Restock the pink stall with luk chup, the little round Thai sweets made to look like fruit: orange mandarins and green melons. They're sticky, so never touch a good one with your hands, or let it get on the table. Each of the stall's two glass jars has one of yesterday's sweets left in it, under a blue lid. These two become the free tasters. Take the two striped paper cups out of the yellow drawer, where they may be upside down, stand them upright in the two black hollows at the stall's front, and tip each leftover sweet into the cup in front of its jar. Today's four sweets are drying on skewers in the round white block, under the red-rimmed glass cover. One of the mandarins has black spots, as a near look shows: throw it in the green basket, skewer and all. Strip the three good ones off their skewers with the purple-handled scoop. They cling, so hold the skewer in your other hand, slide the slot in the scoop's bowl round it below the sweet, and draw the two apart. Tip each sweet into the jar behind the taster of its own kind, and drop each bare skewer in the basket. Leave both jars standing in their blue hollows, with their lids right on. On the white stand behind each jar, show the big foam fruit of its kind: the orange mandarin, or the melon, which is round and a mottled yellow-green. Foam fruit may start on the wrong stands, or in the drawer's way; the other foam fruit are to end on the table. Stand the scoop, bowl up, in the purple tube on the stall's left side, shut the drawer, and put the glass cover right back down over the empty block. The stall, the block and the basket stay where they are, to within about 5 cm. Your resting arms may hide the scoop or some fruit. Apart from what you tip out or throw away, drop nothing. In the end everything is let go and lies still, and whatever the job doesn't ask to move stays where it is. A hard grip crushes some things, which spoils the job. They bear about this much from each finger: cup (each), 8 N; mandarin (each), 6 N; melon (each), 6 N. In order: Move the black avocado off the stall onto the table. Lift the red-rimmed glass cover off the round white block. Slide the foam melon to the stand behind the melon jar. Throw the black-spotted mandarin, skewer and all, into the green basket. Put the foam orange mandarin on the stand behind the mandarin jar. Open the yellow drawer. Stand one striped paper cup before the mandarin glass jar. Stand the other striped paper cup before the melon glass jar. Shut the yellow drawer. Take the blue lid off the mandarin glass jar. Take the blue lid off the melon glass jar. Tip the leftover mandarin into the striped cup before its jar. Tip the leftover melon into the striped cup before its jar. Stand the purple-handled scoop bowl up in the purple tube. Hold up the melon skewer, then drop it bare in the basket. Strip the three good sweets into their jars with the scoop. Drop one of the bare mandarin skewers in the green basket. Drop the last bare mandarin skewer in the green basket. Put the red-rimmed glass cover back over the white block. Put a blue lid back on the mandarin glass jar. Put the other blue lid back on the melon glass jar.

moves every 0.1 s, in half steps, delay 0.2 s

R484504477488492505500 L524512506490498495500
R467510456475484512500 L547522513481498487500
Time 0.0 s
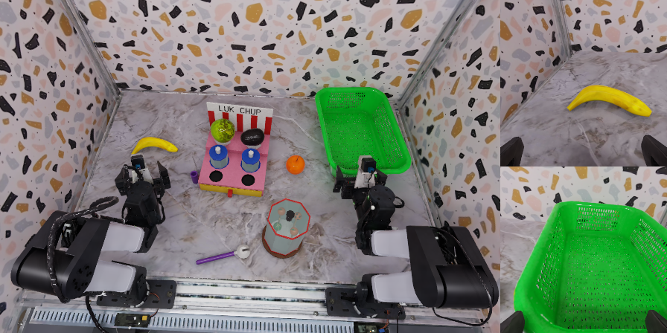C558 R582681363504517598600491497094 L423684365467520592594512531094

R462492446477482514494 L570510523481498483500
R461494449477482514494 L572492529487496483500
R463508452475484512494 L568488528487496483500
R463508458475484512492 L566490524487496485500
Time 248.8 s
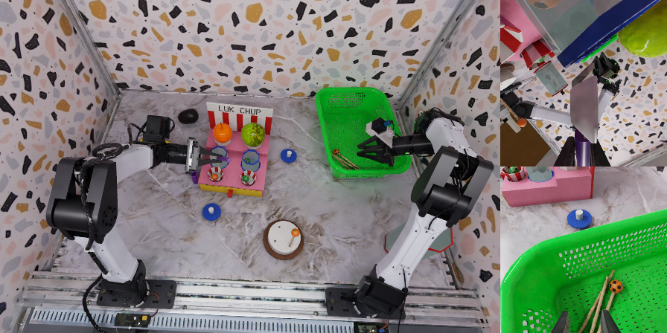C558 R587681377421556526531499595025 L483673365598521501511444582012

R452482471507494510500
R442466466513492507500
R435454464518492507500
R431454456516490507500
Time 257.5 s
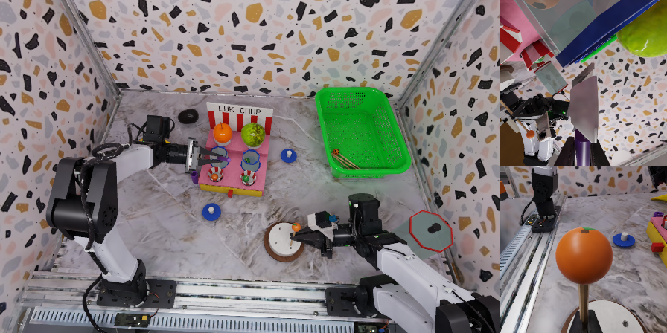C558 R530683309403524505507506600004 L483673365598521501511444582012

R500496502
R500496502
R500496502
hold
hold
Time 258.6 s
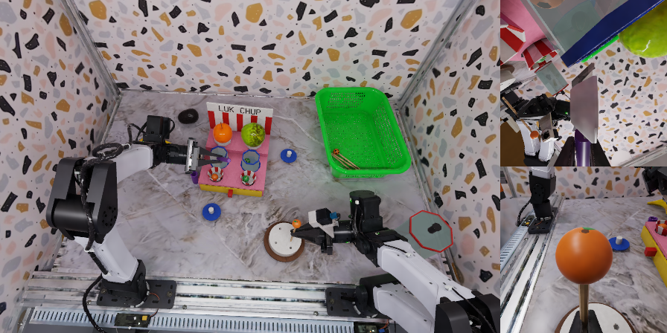C558 R530681311403524506507503600004 L483673365598522501512444582012

R513466573502504502500 L530464432558504500500
R510474561500504502500 L528466446554502498500
R510476559498504502500 L535466452548500495500
R510478561496504504500 L541466451542500493500
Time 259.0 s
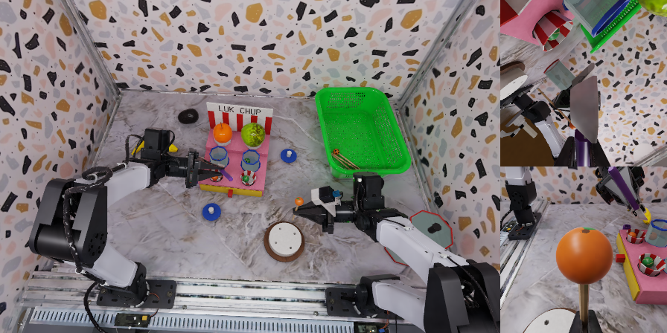C558 R532675325403523511511499599004 L485671352598522502514431571012

R510480555496504504500 L539468459536500492500
R509482551496504502500 L548456463541496489500
R509482546496504502500 L554448468551494485500
R506488536496504502500 L549450477545494485500
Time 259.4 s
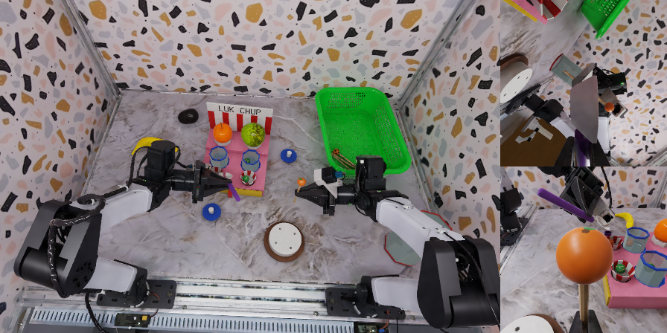C558 R533671335403522514514498599004 L490670342598520501515422561012

R505498518494502502500 L551440481551490481500
R502506502492500501500 L555432480555486476500
R502508500492500501500 L545438483547486479500
R500508500492500501500 L547434479551486477500
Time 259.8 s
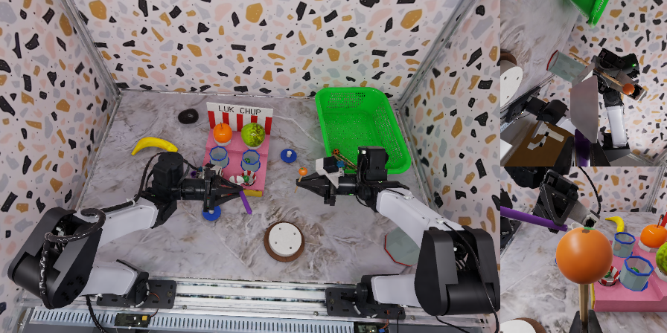C558 R534668341403521516516496599004 L499667334599515503512411545012

R500508500492500501500 L551430479555484476500
R502508500492500501500 L539438485549484479500
R502506500494500500500 L549444479545488481500
L555452482541486483500
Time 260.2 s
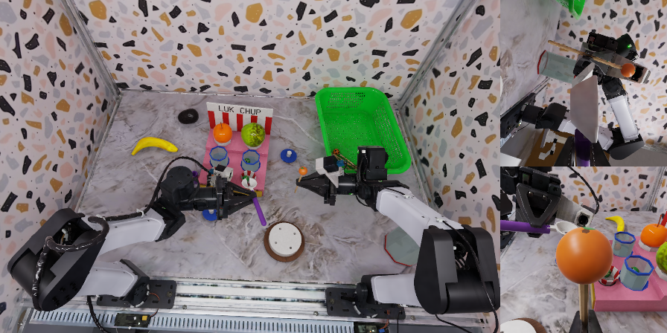C558 R534668341403521516516498599004 L508663327600508505506404529012

L563460478539488485500
L573466477533492488500
L577460489529490488500
L586454492527490486500
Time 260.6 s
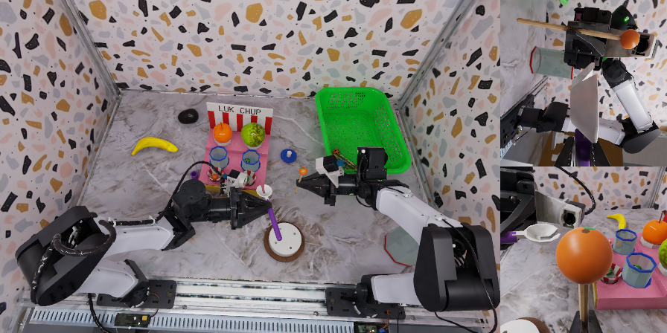C558 R534669341403521515516500599004 L517662320600504504504401516012

L562452500523490484500
L560456498519494487500
L558458494517498487500
L563456490515500487500
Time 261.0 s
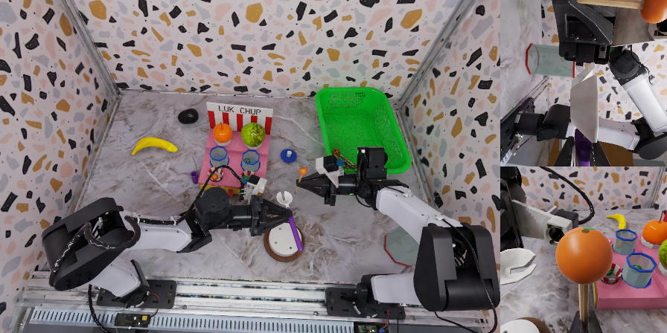C558 R534669341403521515516500599004 L528663316600504503504401509012

L547460489513500487500
L537462508513496487500
L532464524513494487500
L532462528513494487500
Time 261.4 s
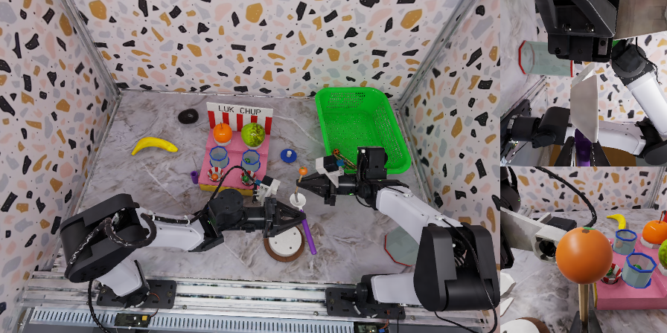C558 R534669341403521515516500599004 L535662314600504501504400507012

L528460526513494487500
L518460525511494487500
L512462527511494489500
L508464530511494489500
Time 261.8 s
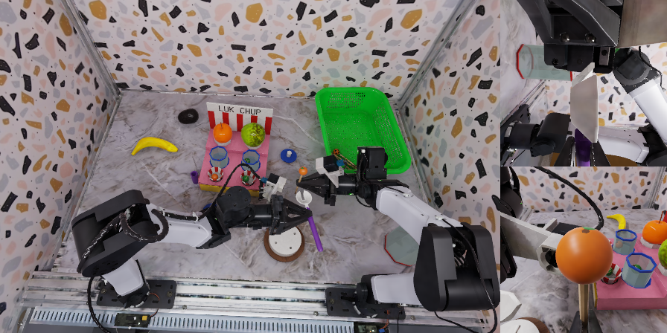C558 R534669341403521515516500599004 L540662316600503501503400506012

L506466532509494489500
L506470528509496491500
L507470520509498491500
L507470512509498491500
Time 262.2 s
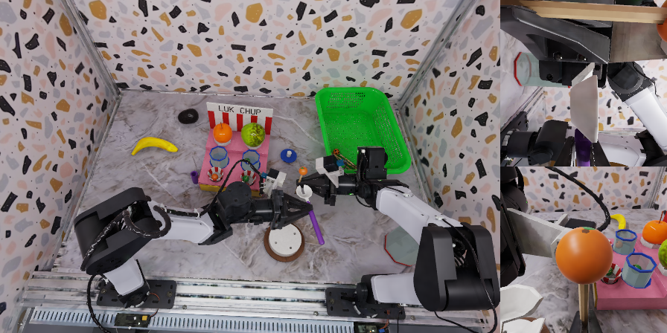C558 R534669341403521515516500599004 L540661319600502503502400506012

L509470507509498491500
L506472506509498491500
L506472506509498491500
L506472506509498491500
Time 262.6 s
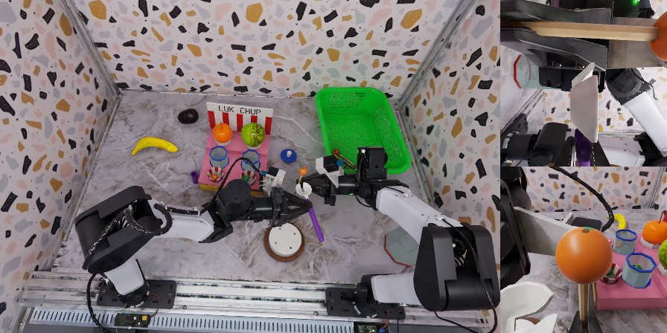C558 R534669341403521515516500599004 L540661321600502503502400505012

L506474506507498491500
L504480504506498494500
L502486504504498496500
L500492502
L500496502
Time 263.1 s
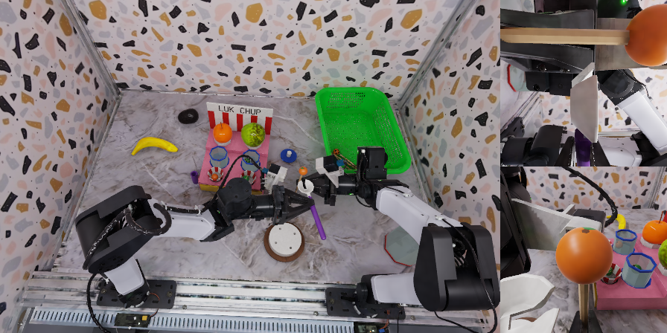C558 R534669341403521515516500599004 L541658321600500503499400503012

hold
hold
hold
hold
